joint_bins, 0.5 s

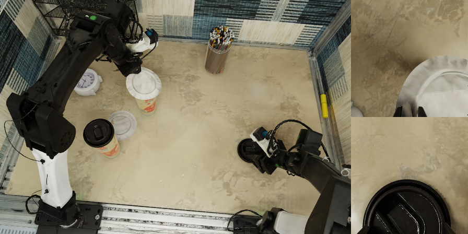R joints -19 81 26 -17 -39 -63, 253 -284 25, 42 51 -75, 76 -65 -1, 65. L joints -18 120 124 -76 9 31, 439 137 201, 23 -26 -94, -77 -64 -2, 15. Camera -19 -21 834, 43 3 -90, 8 -100 1

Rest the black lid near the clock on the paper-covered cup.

128 128 128 128 128 128 138 128 128 128 128 129 128 2
